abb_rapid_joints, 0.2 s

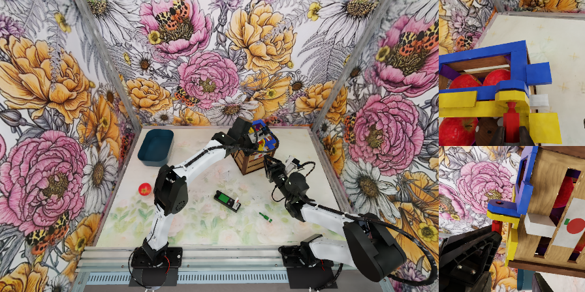R joints 23 71 20 51 0 80, 346 -154 210, 92 39 0, 7 -16 -98, 37. L joints -43 120 114 -32 9 26, 415 -114 237, 47 -66 -59, -88 -39 -27, 14. Camera -138 63 879, 64 -1 -77, 0 -100 1
T_ROB_R: MoveAbsJ [23.3,71.1,19.9,51.4,0.4,80.4], vmax, fine, tool0;
T_ROB_R: g_MoveTo 37.2;
T_ROB_L: MoveAbsJ [-42.9,119.7,114.2,-31.7,9.4,26.5], vmax, fine, tool0;
T_ROB_L: g_MoveTo 14.1;

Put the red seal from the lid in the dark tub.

T_ROB_R: g_MoveTo 35.9;
T_ROB_L: MoveAbsJ [-41.8,116.2,111.1,-35.1,10.4,27.6], vmax, fine, tool0;
T_ROB_L: g_MoveTo 8.1;
